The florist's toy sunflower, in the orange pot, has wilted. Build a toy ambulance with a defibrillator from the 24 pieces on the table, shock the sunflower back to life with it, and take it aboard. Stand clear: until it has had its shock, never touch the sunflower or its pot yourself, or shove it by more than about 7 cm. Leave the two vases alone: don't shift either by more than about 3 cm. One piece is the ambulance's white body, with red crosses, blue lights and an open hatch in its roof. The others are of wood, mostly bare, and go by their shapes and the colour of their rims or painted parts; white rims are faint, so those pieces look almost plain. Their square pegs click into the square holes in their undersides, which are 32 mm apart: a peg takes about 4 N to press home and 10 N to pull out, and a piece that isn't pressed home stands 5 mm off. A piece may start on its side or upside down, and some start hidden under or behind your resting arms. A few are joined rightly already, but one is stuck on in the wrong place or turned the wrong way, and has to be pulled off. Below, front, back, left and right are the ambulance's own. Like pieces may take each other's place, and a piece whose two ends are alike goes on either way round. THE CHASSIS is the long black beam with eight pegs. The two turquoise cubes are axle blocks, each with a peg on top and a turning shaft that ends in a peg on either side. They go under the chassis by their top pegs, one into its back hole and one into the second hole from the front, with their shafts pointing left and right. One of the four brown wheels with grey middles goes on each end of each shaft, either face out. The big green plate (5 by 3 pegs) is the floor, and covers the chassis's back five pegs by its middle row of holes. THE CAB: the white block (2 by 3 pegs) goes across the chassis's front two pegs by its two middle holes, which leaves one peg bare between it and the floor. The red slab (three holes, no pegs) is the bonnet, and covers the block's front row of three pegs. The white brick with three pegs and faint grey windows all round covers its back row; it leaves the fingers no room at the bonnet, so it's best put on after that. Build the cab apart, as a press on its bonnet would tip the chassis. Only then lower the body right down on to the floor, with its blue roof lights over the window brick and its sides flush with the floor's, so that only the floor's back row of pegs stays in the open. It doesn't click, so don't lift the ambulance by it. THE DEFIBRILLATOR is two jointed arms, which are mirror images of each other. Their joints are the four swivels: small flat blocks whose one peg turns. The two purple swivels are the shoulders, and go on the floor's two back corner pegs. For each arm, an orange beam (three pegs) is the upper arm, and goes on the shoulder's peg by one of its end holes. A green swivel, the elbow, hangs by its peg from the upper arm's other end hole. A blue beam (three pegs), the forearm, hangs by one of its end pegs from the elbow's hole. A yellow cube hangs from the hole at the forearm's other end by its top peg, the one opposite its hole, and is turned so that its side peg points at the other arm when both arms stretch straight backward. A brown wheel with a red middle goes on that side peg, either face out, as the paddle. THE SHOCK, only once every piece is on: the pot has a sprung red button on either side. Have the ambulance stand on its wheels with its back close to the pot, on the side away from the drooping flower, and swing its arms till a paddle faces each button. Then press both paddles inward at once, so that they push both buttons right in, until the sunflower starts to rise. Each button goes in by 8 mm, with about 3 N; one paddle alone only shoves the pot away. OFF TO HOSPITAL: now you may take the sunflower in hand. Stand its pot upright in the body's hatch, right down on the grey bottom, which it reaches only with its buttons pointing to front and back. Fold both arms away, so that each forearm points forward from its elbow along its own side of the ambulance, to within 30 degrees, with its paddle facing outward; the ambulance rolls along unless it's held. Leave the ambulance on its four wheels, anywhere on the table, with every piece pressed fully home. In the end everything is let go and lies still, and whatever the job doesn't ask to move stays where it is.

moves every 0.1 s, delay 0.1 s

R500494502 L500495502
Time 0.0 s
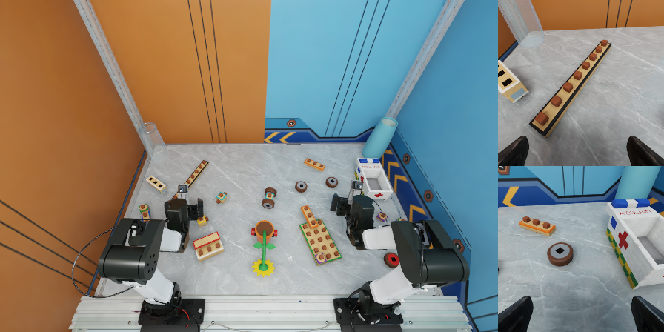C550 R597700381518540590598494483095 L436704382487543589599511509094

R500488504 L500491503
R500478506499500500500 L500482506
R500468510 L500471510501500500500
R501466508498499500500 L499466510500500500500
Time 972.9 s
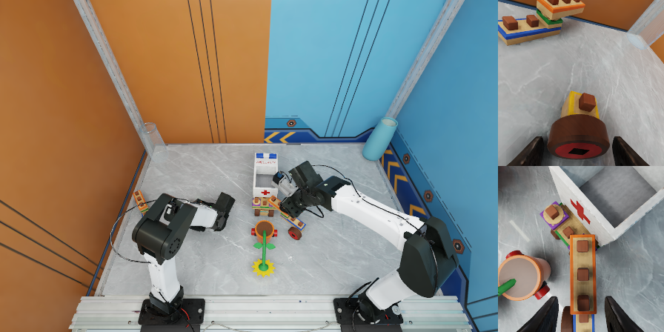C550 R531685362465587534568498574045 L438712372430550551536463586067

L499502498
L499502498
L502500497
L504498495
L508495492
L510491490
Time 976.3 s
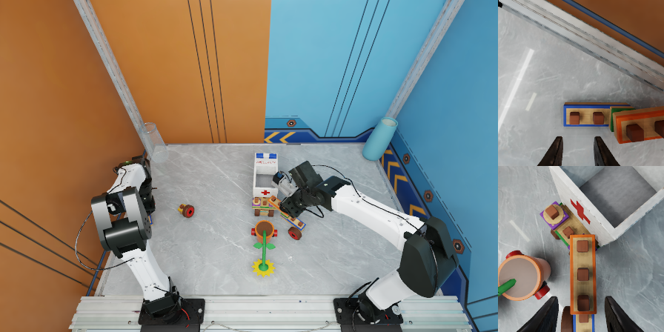C550 R531685362465587534568498574045 L398703362472595488457499590031

L510504498500501493500
L509505498500500493500
L509505498500500493500
L509505498500500493500
L510505498500501493500
L510504498500501493500
L509504498500501494500
L508504498500500495500
L507504498500500495500
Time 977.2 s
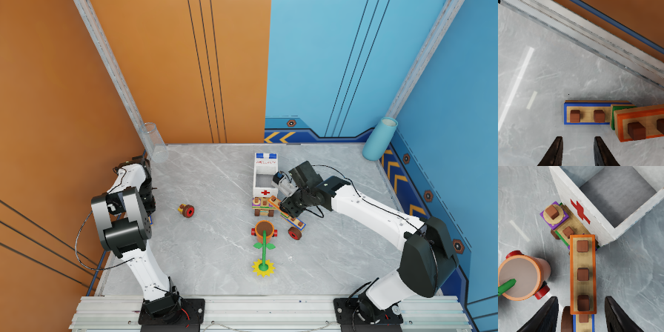C550 R531685362465587534568498574045 L398703363474596488458499591031

L507503498500500495500
L507503498500500495500
L507503498500500495500
L507503498500500495500
L507503498500500495500
L507503498500500496500
L506503498500500496500
L505503498500500496500
L505502498500500497500
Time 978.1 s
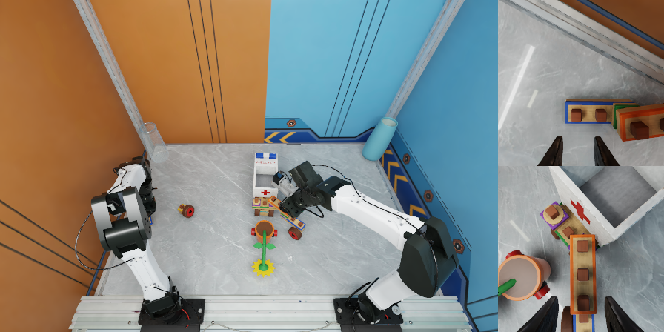C550 R531685362465587534568498574045 L399703362475596488458500591031

L505502498500500497500
L504502498500500497500
L504501498
L504501499
L503508498
L502514498501500497500
L502513498501500497500
L500513500501500497500
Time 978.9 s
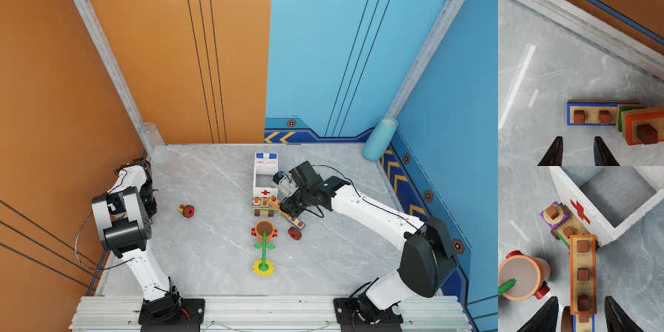C550 R531685362465587534568498574045 L400706362476596488458501591031

L498512502502500498500
L498514500502500497500
L499514499501500497500
L499511500
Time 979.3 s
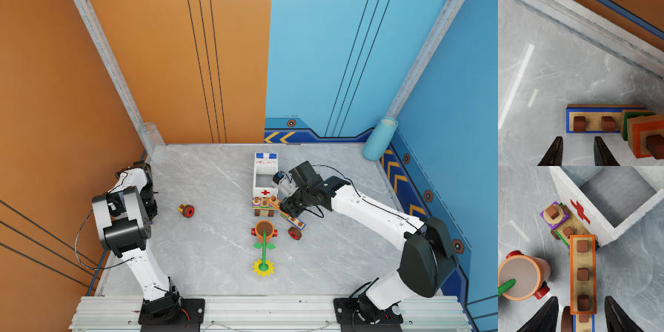C550 R531685362465587534568498574045 L399709361476596488458500591031

L499510501
L500510500
L500511499
L500509499
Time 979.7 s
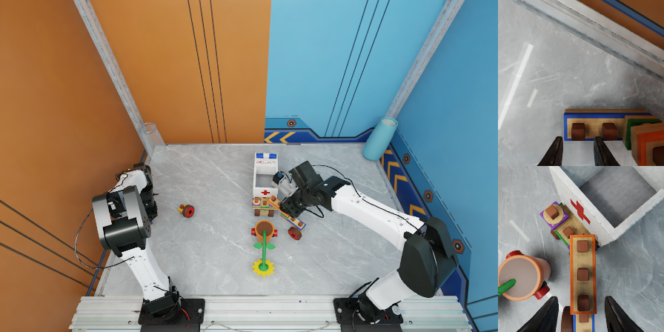C550 R531685362465587534568498574045 L398711361476596489458500591031

L500507499
L501504500
L501503499
L501503499
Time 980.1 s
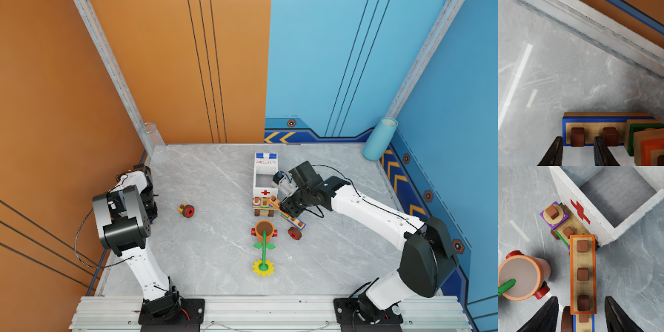C550 R531685362465587534568498574045 L398712362476597489458500591031

L501503499
L501503499
L502503499
L502503499
L501503499
L501503499
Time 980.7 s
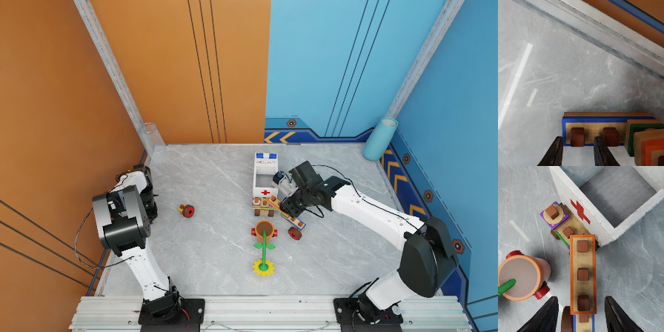C550 R531685362465587534568498574045 L398712362477597490458500591031

L501503499
L501502499
L501502499
L501502498
L501502498
L501502499
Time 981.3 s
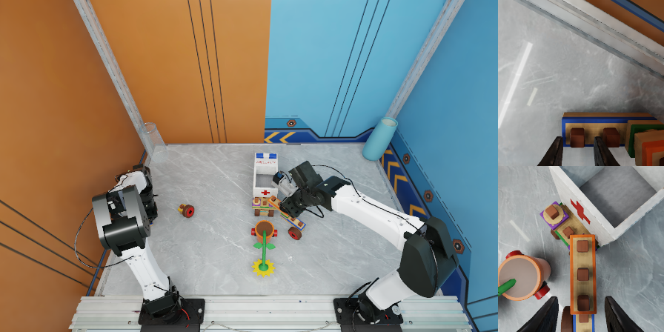C550 R531685362465587534568498574045 L398713361477597489458500591031

hold
hold
L501501499500500499470
L501501499500500499470
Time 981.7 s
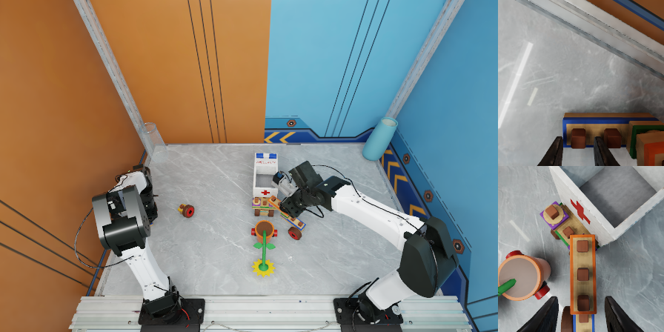C550 R531685362465587534568498574045 L398713361478597489458500591013

L501501499500500499488
L500501499500500499488
L500501499500500499488
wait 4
L501493500
L501485500
L511473504500509497490
L521462509499517494490
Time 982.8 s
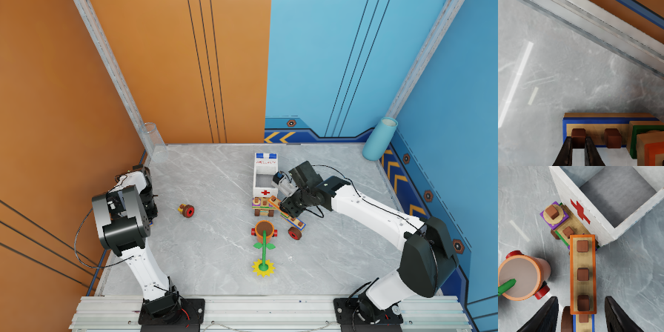C550 R531685362465587534568498574045 L399713361479597489458502591013

L534457518500528492490
L544455523502536490490
L550457522502541488490
L551458520501543487490
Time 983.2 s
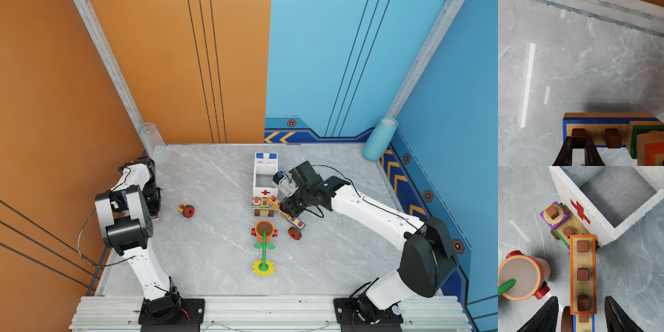C550 R531685362465587534568498574045 L410704367487599492488507599013

L550459520502544487490
L550460520502544487490
L546475516502540489490
L541489513501535490490
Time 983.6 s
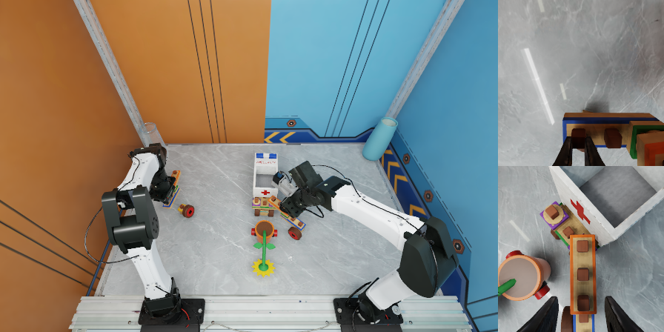C550 R531685362465587534568498574045 L424694374497600498531503595013

L527505506499524493490
L516512504500514496490
L508506504502507498490
L505501504502504499490
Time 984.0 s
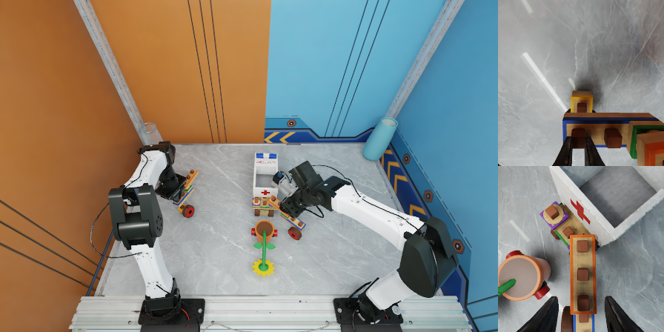C550 R531685362465587534568498574045 L430698374503600495548503587013

L504497506503502500490
L504496506503502500490
L503496506503501500490
L503495505
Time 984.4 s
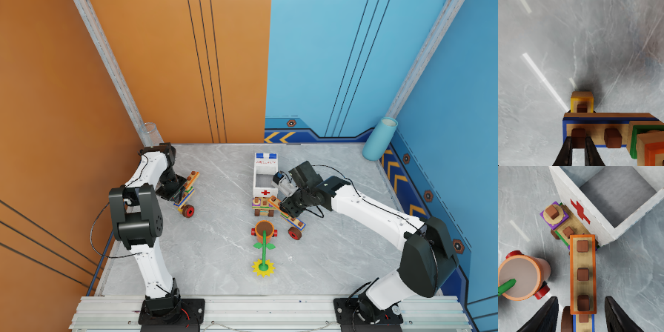C550 R531685362465587534568498574045 L430698374503600496550502587013

L503496505
L504496505
L503496505
L503496504
L503495504
L503495504
L504496504
L503495504
L503496504
L503495504
L503496504
L503495504
L503495504
L504496504
L503495504
L503495504
L503495504
L503495504
L503495504
L502499504
L501502504
L500504504503499500490
L500504502
L500505501
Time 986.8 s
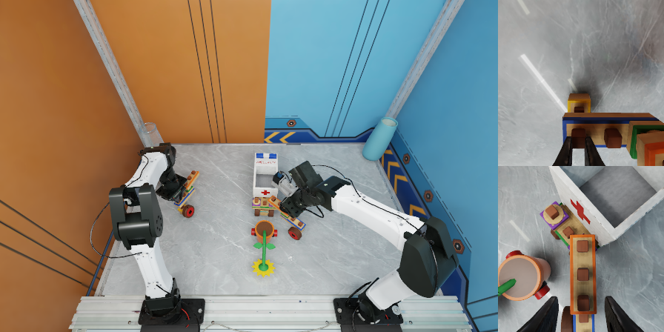C550 R531685362465587534568498574045 L430699375503600497550501587013

L500505502
L500504502
L500501502
L500499502
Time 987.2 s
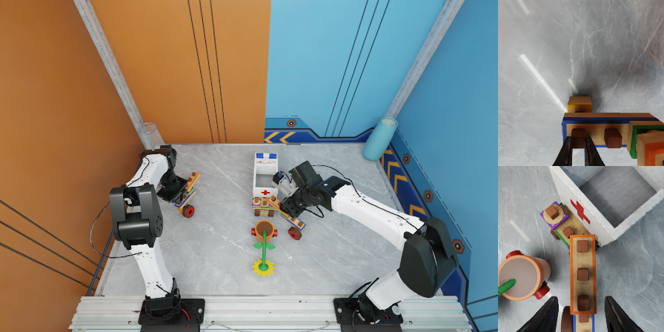C550 R531685362465587534568498574045 L430701375503600497550501587013

L500499502
hold
hold
hold
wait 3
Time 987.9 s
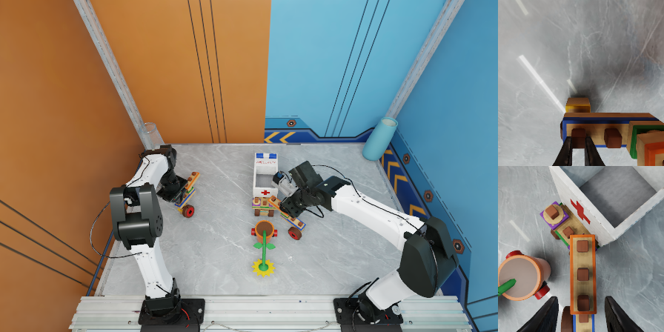C550 R531685362465587534568498574045 L430701376503600498550500587013

hold
hold
L500498500
L500498500
L500498500
L500498500
L500498500
L500498500
L500498500
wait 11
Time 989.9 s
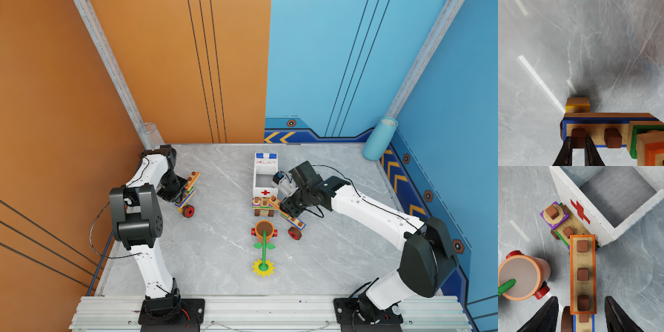C550 R531685362465587534568498574045 L430701376503600499549500587013

hold
L500503499
L500505499499500500490
L500508498498500500490
L500509499497500500490
L501511499497500500490
L502513498497500499490
L503514497496500499490
L504514496495500499490
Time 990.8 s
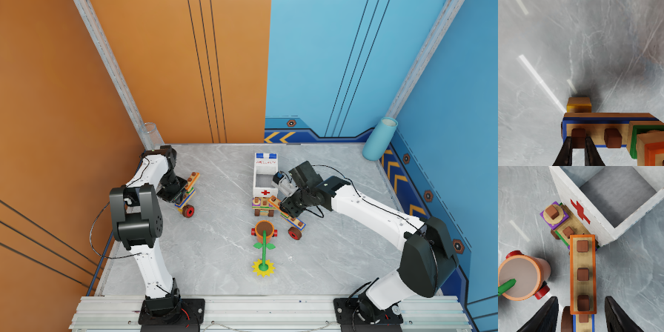C550 R531685362465587534568498574045 L430701375503600498549500587013

L503513498496500499490
L502512498496500499490
L501509500497500500490
L500506502498500501490
L500506502
L499506502
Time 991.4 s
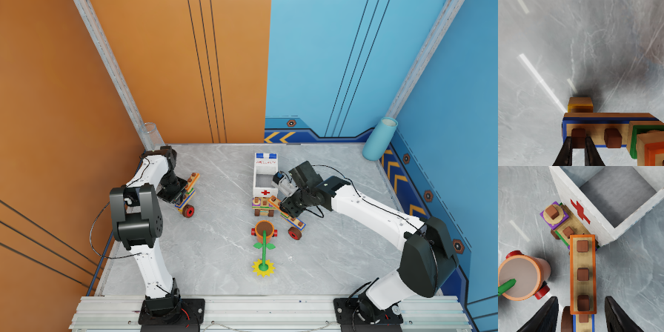C550 R531685362465587534568498574045 L430702375503600497549501587013

L500506502
L500506502
L500506502
L500506502
L500506502
L500506502
L500506502
L500506502
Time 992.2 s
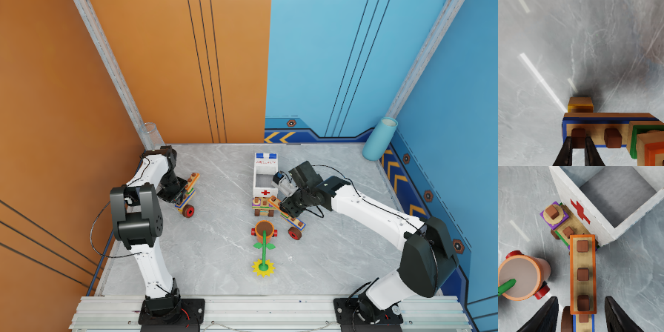C550 R531685362465587534568498574045 L430702375503600496548502587013

L500506501
L500506501
L500506500
L500506500
L500502500501500500490
L500498500
L500494501503500500490
L500490501504500500490
L499493502503500500490
L499495503502499499490
L499495504
L500495504
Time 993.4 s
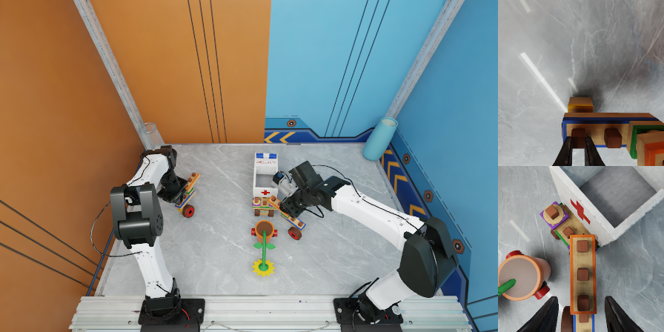C550 R531685362465587534568498574045 L430702375503600496548502587013

L500495504
L500495503
L500495503
L500495503
L500495503
L500495502
L500495502
L500495502
L500495501
L499495501
L499496501
L499496501
L499496501
L499496501
L499496501
L499496501
L499496501
L499496501
L500496501
L500496500
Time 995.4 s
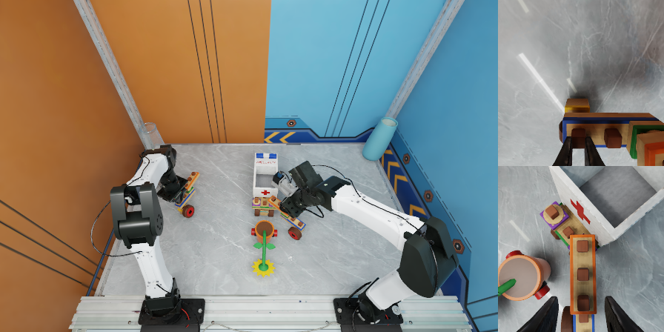C550 R531685362465587534568498574045 L430701376503600497548501588013

L500497500
L500497500
L500497500
L500497500
L500497499
L500497499
L501497498501500501490
L501497497
L501497497
L502498496
L502499496
L502499496
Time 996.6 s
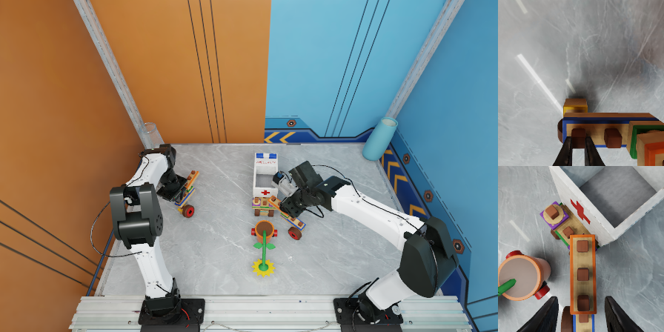C550 R531685362465587534568498574045 L430701377503600499548499588013

L502500495
L502500495
L502500495
L502500495
L502500495
L502500495
L502500495
L502501496
L501501498
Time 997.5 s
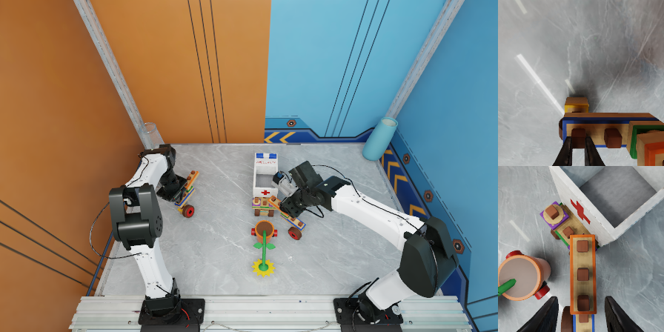C550 R531685362465587534568498574045 L430700376503600499548499588013

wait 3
L500504499
L500506499498501500490
L500509499
L500510499497501500490
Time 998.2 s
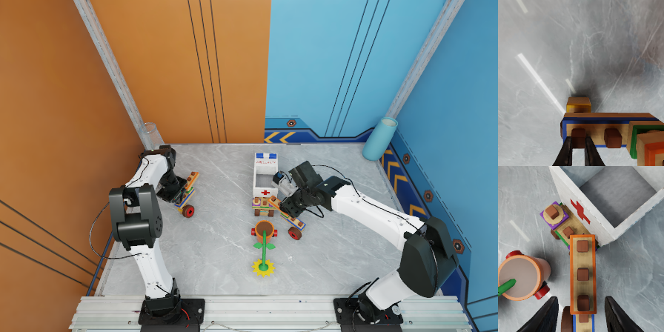C550 R531685362465587534568498574045 L430701375503600499548500588013

L501512498496501500490
L501513497496501500490
L502514496495501499490
L503515496495501499490
L503513497495501499490
L503513497495501499490
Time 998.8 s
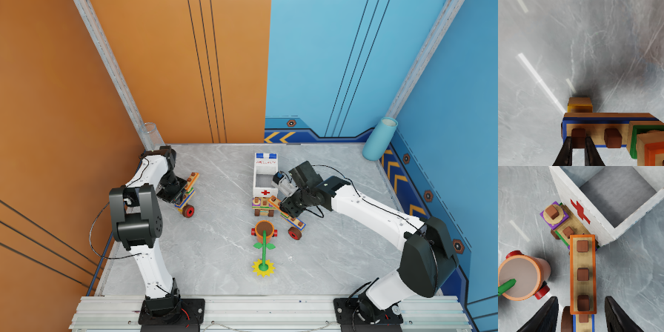C550 R531685362465587534568498574045 L430702375503600498548500588013

L502510500496501500490
L500507501497500500490
L500507501
L500507501
L500507501
L500507501
L500506501
L500506501
L500506501
L500506501
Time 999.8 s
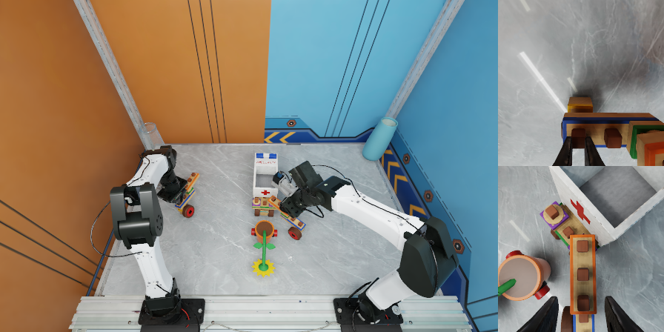C550 R531685362465587534568498574045 L430702375504600496547502588013

L500506501
L500506500
L500505500
L500501500501500500490
L500497501
L500493501503500500490
L500489502504500500490
L499492503503500500490
L497495504502501499490
L497495504
L499495504
L499495503
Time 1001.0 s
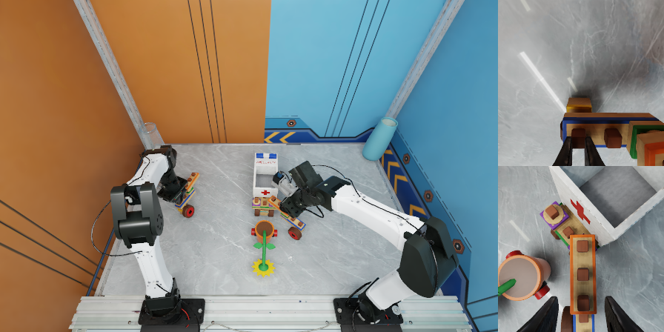C550 R531685362465587534568498574045 L430702376504600496547502588013

L499494503
L499494503
L499494502
L499494502
L499494502
L499494502
L499494502
L499494501
L499495501
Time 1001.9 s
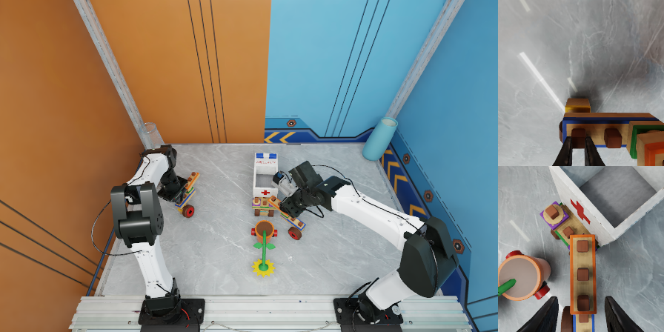C550 R531685362465587534568498574045 L430702376504600497548501588013

L499496500
L499496500
L499496500
L498496500
L499496500
L498496500
L498496500
L498496500
L499496500
L499496500
L499496500
L499496500
L499496500
L499496500
L499496500
L499496500
L499496500
L499496499502500501490
L499496499503500502490
